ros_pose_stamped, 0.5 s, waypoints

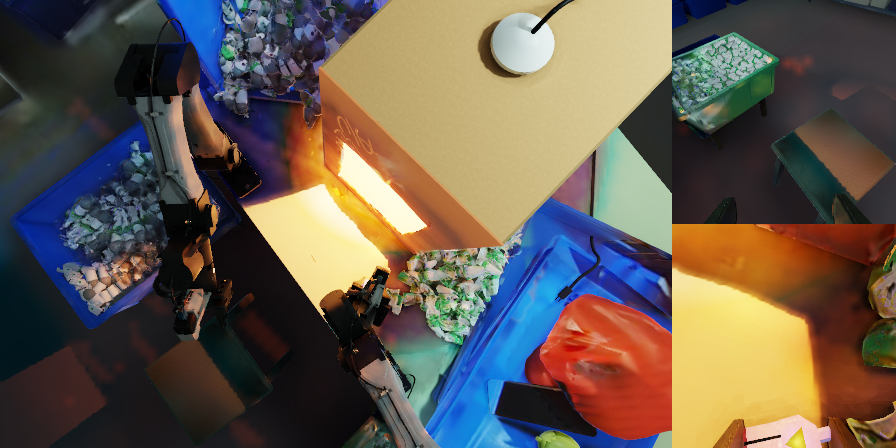R 102 -159 20, 56 25 -79, 48 -88 6, 47. L -219 -4 173, -51 -74 -44, -82 57 -1, 55. Camera 79 -42 974, 4 6 -100, 80 -60 0
right_pose: {position: {x: 0.1019, y: -0.1587, z: 0.0197}, orientation: {x: -0.914, y: -0.244, z: -0.319, w: 0.053}}
right_gripper: {position: 0.0473}
left_pose: {position: {x: -0.2186, y: -0.0042, z: 0.1731}, orientation: {x: 0.391, y: -0.752, z: 0.249, w: 0.469}}
left_gripper: {position: 0.0546}

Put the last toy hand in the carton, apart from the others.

right_pose: {position: {x: 0.1188, y: -0.0705, z: 0.1056}, orientation: {x: -0.919, y: -0.163, z: -0.349, w: 0.085}}
right_gripper: {position: 0.0420}
left_pose: {position: {x: -0.2184, y: -0.0043, z: 0.1731}, orientation: {x: 0.392, y: -0.751, z: 0.249, w: 0.470}}
left_gripper: {position: 0.0552}
